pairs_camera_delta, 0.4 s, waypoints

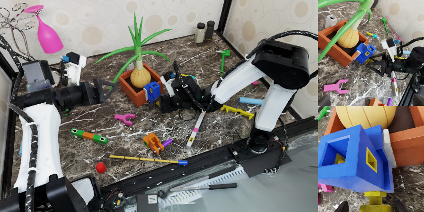R 6 -18 879, -66 -3 75, 73 -25 63, 56. L -173 -52 658, 60 -26 75, 77 -4 -63, 95. Camera 730, 0 -62 -78

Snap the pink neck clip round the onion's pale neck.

R: position x=+26 y=+25 z=-27 rotation rx=-0.8 ry=+2.2 rz=-7.7 grip=+1 | L: position x=+1 y=+4 z=+0 rotation rx=-2.6 ry=+0.7 rz=-0.6
